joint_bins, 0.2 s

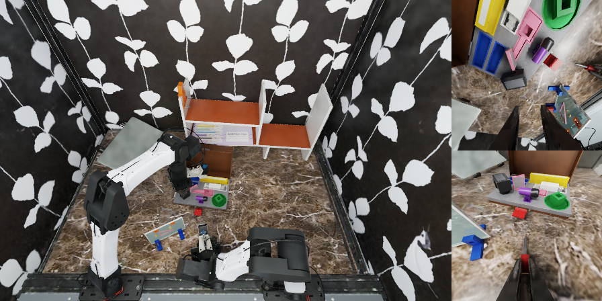R joints 86 105 40 1 56 60, 164 6 22, 85 17 -50, 20 -98 -1, 12. L joints -34 117 105 -82 -1 30, 315 98 117, -5 4 -100, -90 -44 2, 34. Camera -131 -64 882, 65 -1 -76, 0 -100 2

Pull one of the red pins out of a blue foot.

128 129 128 128 128 128 0 133 125 122 122 133 108 91
